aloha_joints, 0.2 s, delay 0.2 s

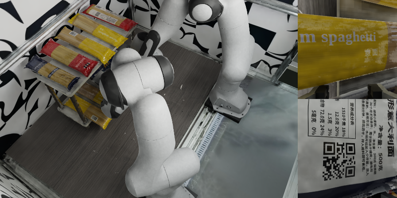R joints 12 23 12 -141 28 185 -55, 502 -120 100, 31 18 -93, 94 4 32, 45. L joints -34 25 1 -137 -26 186 -55, 492 46 101, 35 -16 -92, 94 8 34, 45. Camera -109 516 1177, 32 -43 -84, -82 -57 -2
[-0.594, 0.442, 0.024, -2.399, -0.454, 3.245, -0.956, 0.58, 0.209, 0.402, 0.217, -2.453, 0.490, 3.226, -0.962, 0.57]

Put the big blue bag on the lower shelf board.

[-0.516, 0.388, -0.016, -2.443, -0.427, 3.240, -0.910, 0.58, 0.139, 0.352, 0.243, -2.482, 0.463, 3.210, -0.990, 0.58]
